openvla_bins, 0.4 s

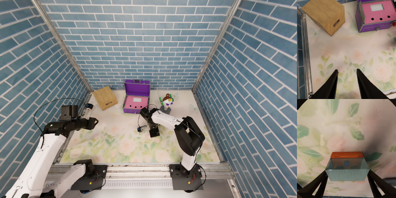R 40 247 780, 9 62 78, -20 -76 62, 90. L -362 146 660, 11 9 99, 98 16 -12, 43. Camera 801, 1 -64 -77

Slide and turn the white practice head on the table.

131 114 110 128 129 131 252 159 129 129 134 145 143 123
